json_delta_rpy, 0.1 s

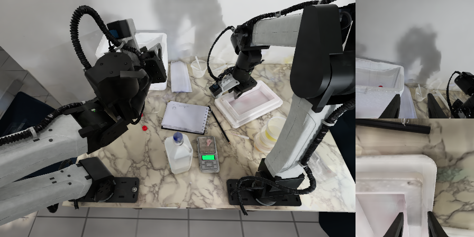R 343 -190 41, -1 0 -100, 88 48 -1, 32. L 292 83 274, 98 -17 -1, -16 -94 31, 37. Camera -83 6 560, 52 2 -86, 2 -100 -1

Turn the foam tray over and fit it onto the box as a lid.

{"right": {"position": {"x": 0.1, "y": 0.0, "z": 0.3}, "grip": 0.29}, "left": {"position": {"x": 0.0, "y": -0.9, "z": -1.6}, "rotation": {"roll": 0.5, "pitch": 0.4, "yaw": -0.4}, "grip": 0.40}}
